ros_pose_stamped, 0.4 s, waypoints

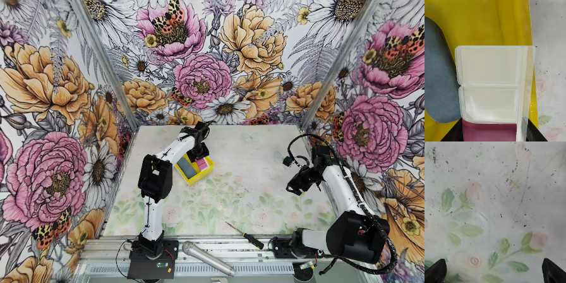R 245 -319 142, 22 21 -95, 68 -73 -1, 93. L 411 125 104, 19 -8 -98, 41 -90 15, 53. Camera -138 61 902, 64 0 -77, -1 -100 0
right_pose: {position: {x: 0.2447, y: -0.3193, z: 0.1421}, orientation: {x: -0.921, y: -0.359, z: -0.141, w: 0.058}}
right_gripper: {position: 0.0930}
left_pose: {position: {x: 0.4114, y: 0.1248, z: 0.1041}, orientation: {x: 0.971, y: 0.216, z: 0.085, w: 0.058}}
left_gripper: {position: 0.0532}

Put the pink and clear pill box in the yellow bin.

right_pose: {position: {x: 0.2447, y: -0.3192, z: 0.1423}, orientation: {x: -0.920, y: -0.360, z: -0.142, w: 0.058}}
right_gripper: {position: 0.0932}
left_pose: {position: {x: 0.4302, y: 0.1426, z: 0.1225}, orientation: {x: 0.935, y: 0.321, z: 0.127, w: 0.081}}
left_gripper: {position: 0.0466}
